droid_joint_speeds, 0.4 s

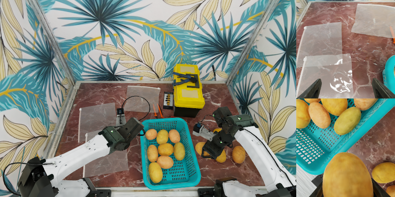R joints 8 66 62 -85 -16 -39, 158 -236 166, -5 27 -96, 73 -65 -22, 63. L joints -48 73 55 -45 -41 -45, 274 163 174, 71 17 -68, 16 -98 -8, 81. Camera -120 49 895, 63 -2 -78, -2 -100 2

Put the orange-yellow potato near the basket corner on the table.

[-0.23, -0.17, -0.91, 0.93, 0.00, 0.58, 0.76, -0.70, 0.88, 1.04, -1.07, 0.51, -1.03, 0.14]
